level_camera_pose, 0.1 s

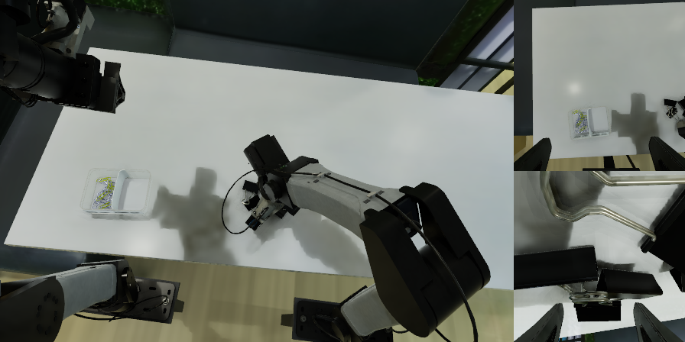R 124 689 286, 21 91 37, -76 -9 64, 66. L -228 391 316, 6 88 48, 99 -1 -11, 92. Camera 712, 7 90 43, 100 -8 0
R531672322521591537424491564066 L443598329506588548599499489092

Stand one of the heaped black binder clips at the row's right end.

R531673322521591537424491564059
